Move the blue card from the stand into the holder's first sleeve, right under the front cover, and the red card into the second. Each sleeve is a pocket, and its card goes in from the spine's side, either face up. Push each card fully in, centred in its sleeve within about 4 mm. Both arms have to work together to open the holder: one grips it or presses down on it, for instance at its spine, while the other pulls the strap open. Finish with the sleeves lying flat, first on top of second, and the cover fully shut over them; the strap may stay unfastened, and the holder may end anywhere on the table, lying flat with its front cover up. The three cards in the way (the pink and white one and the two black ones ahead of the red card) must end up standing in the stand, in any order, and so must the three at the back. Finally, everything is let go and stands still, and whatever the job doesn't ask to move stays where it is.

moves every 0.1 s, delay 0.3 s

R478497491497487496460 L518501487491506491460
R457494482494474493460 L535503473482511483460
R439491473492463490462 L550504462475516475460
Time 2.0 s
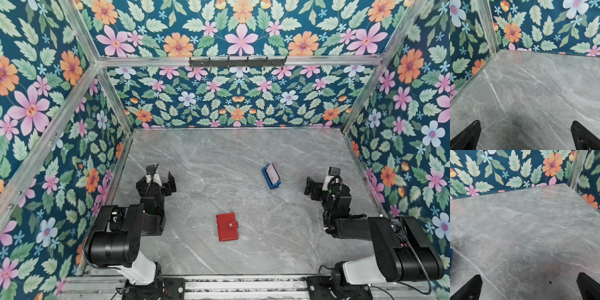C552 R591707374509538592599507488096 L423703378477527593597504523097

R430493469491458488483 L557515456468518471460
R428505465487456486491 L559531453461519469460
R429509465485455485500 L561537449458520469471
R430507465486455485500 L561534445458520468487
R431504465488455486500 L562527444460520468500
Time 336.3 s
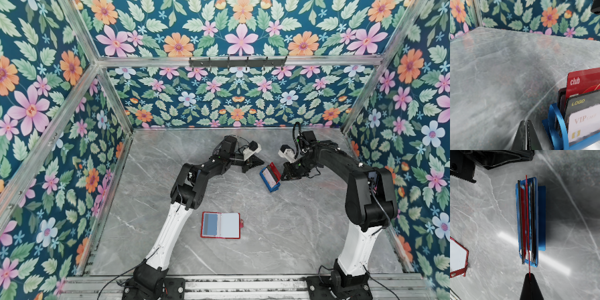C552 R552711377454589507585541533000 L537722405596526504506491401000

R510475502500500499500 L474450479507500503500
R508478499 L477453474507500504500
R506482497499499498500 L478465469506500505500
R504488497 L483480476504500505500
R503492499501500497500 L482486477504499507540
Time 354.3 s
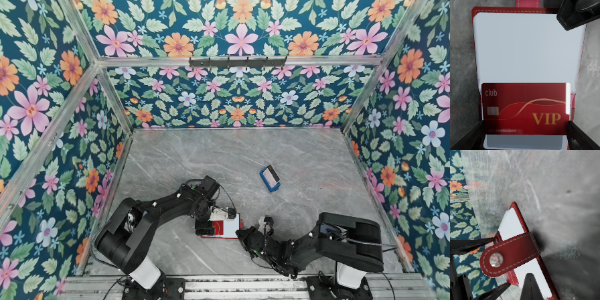C552 R505726327442556560540583461000 L480726335523597502500503400085

R510514496497499493500
R510514496497499493500
R510514496497499493500
R509514496497499493500
R509514496497499493500 L500499500500501499500
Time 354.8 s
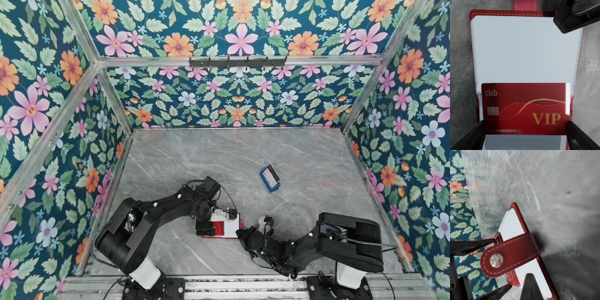C552 R505726327442556560540583461000 L481726335523597502500502400085

R509513496497499493500 L501499501
R509514496497499493500
R509514496497499493500 L502499500
R509513496497499493500 L502499500
R509513496497499493500 L502499500
R509514496497499493500
R509513496497499493500
R509513496497499493500
R509513496498499493500
R509513496497499493500
R509514496497499493500
R509514496497499493500 L501499501501500499500
R509513496497499493500 L501498501
R509513496497499493500 L501498501502499499500
R509514496497499493500 L501498501
R509514496497499493500 L501498501
R509514496497499493500
R509514496497499493500
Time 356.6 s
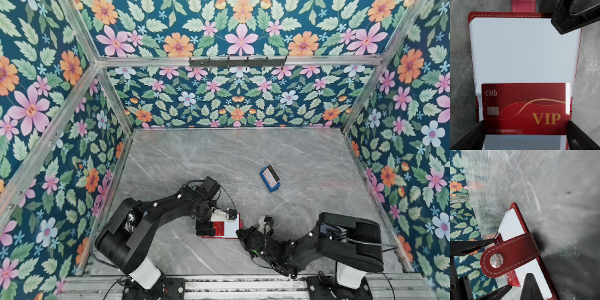C552 R505726327443556560540583461000 L482726334524597502499503400085

R509514496497499494500
R509514496497499493500
R509514495497499493500
R509514496497499493500
R509514495497499493500
R509514495497499493500
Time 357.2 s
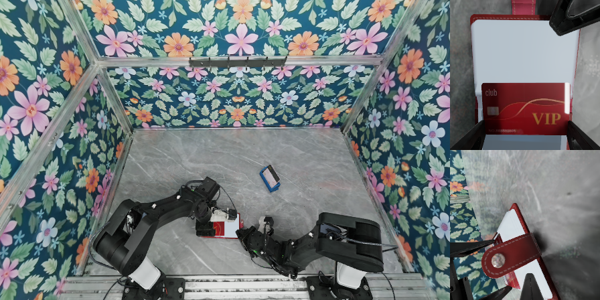C552 R505726327443556560539583461000 L482726334525597503499503400085

R509514495497499493500
R509514496497499493500
R509514496497499493500
R509514495497499493500
R509514495497499493500 L500501502
R509514496497499493500 L500501502500500501500
R509514496497499493500
R509514495497499493500
R509514495497499493500
R509514495497499493500
R509514495497499493500
R509514495497499493500
R509514495497499493500
R509514495497499493500
R509514495497499494500
R509514495497498494500
R509514495497498494500
R509513495497498494500
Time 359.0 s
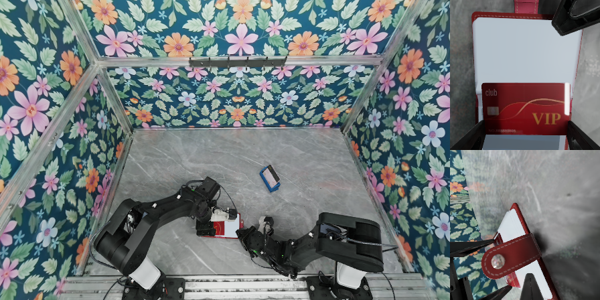C552 R505726327443556561540583461000 L482726335525597503500503400085

R509514495497498494500
R509514495497498494500 L500500499499501500500
R509514495497498494500
R509513495497498494500 L500500499498500500500
R509513495497498494500
R509514495497498494500
R509514495497498494500
R509513495497498494500
R509513495497498494500
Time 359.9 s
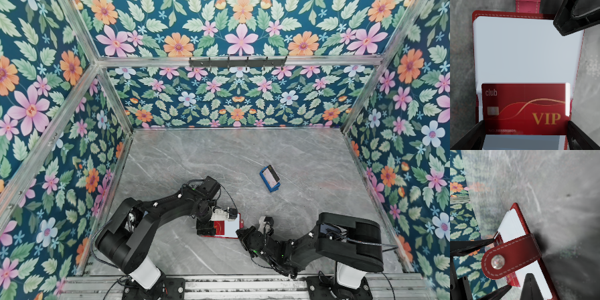C552 R505726327443556561540583461000 L482726335524597503500503400085

R509513495497498494500
R509513495497498494500
R509513495497498494500
R509514495497498494500
R508513495497498494500
R508513495497498494500
R509514495497498494500 L501500499499502499500
R509514495497498494500
R509514495497498494500 L502500500499504499500
R509513495497498494500 L503500500499504499500
R509513495497498494500 L503500500499504499500
R509513495497498494500 L503500500499504499500
R509513495497498494500 L503500499499503499500
R509513495497498494500 L502500499
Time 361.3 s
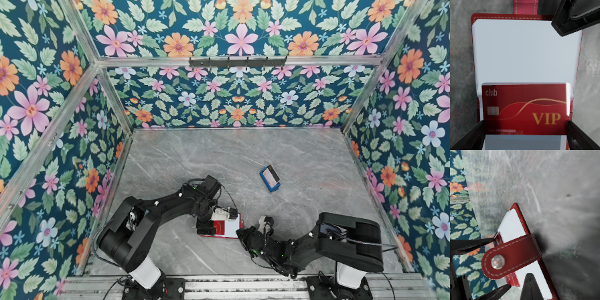C552 R505726328443556561540583461000 L482726335524597501496502400085

R509513495497498494500 L502500499
R509514495497498494500 L502500498
R508513495497498494500 L501500499
R509513495497498494500
R509513495497498494500
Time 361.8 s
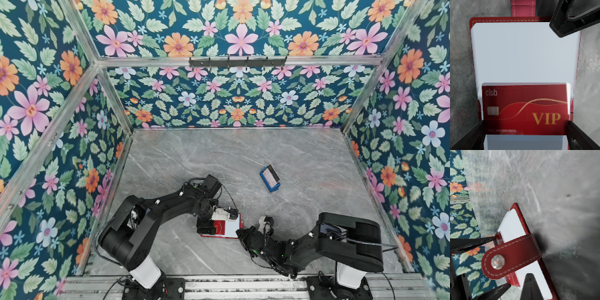C552 R505726328443556561540583461000 L483726336524597501494502400085

R509513495497498494500
R509514495497498494500
R508513495497498494500
R508513495497498494500
R508513495497498494500
R509513495497498494500
R509513495497498494500
R508513495497498494500 L504500500500500499500
R508513495497498494500 L507500500501500498500
R508514494496498494500 L509499501501500497500
R507514492496498494500 L511499501501501496500
R506515491495497494500 L514499502501501495500
R505515490495497495500 L517499502501501494500
R504515490495497495500 L520498502501501494500
R504515489494497495500 L523497502501501493500
R504515490494497494500 L522497502501501493500
R504515490495497494500 L522497502502501493500
R504515490495496494500 L524497502502501492500
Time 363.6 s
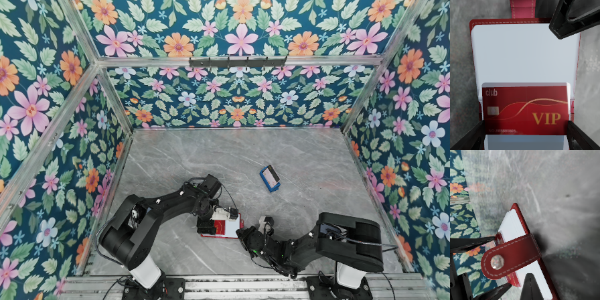C552 R505726328444556561539583460000 L483726336525597500493501400085

R504515490495496494500 L524497502502500492500
R504515490495496494500 L525496503502501492500
R504515489495496495500 L527496503502501491500
R504515489495495495500 L527496503502501491500
R503515489495495495500 L525496503502501492500
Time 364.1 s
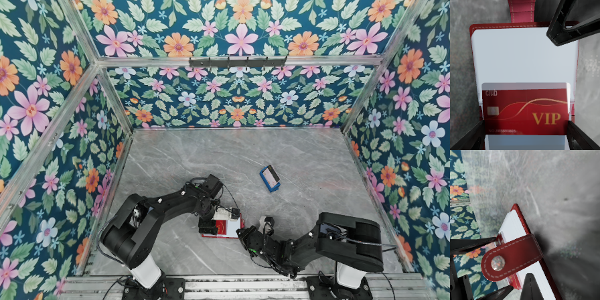C552 R505726328445556562539583460000 L485727336526597500494501400085

R503515488494495495500 L523496503502501492500
R503515488494495495500 L522495503502501493500
R503515488494495495500 L521495502502501493500
R503515488494494495500 L521495503502501493500
R503515488494494495500 L520495503502501493500
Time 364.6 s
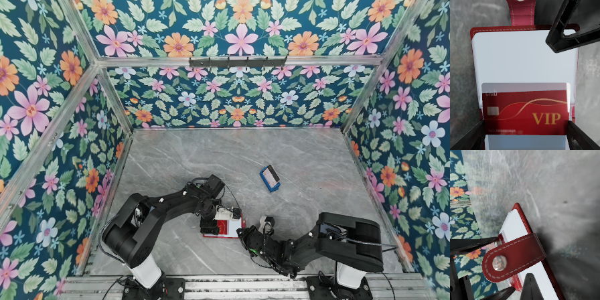C552 R506726328445556562538583460000 L486727336527596500494502400085

R503515488494494495500 L520495503502501493500
R502515487494494495500 L520495502502501493500
R507521484493494492500 L520495502502501493500
R511526482491494489500 L520495502502501493500
R516531481490494486500 L520495502502501493500
R521537479488494483500 L519495502502501493500
R525541477487493480500 L519495503502501493500
R528545476486493479500 L519495502502501493500
R530547475485493478500 L519495503502501493500
R530546474486493479500 L521495503502501492500
R529546473486492479500 L523495503502500492500
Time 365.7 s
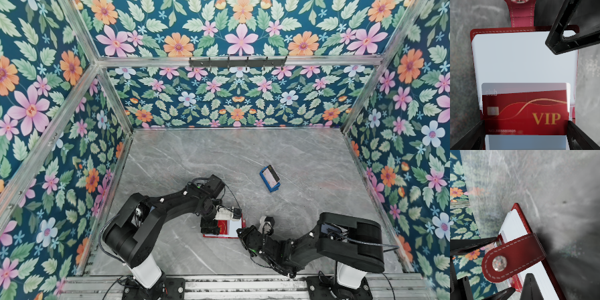C552 R506726328446557562539582459000 L487727336527596500493502400085

R529546474486493479500 L524494503502500491500
R528545475486493480500 L526494503502500491500
R529546474486493480500 L527494503502500491500
R530546474486493480500 L529493503503500490500
R529546474486493480500 L530493504503500490500
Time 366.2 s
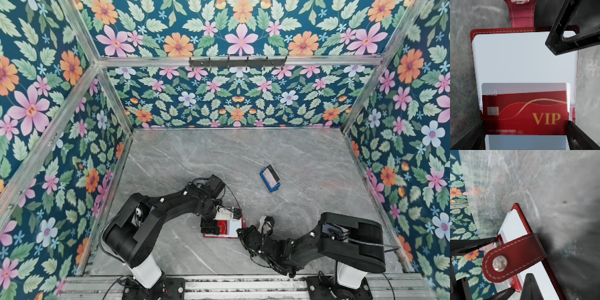C552 R506726328447557562540582458000 L487727336527596500493502400085

R528545475486493480500 L532493504503500489500
R528545475486493480500 L533492504503500489500
R529545474486493480500 L534492504503500488500
R529546474486492480500 L534492505503500488500
R529546474486492480500 L533492505503501488500
